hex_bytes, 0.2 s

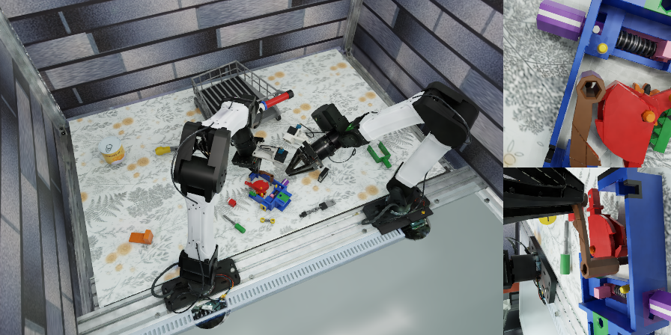R 113 871 623, -80 45 -39, 34 88 32, 20. L 11 885 642, 27 96 -8, -36 3 -93, 9. Camera 955, 0 81 59, 100 0 0

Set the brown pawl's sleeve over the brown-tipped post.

800800800800800800CA87DC7E68077EE7C07F6F27
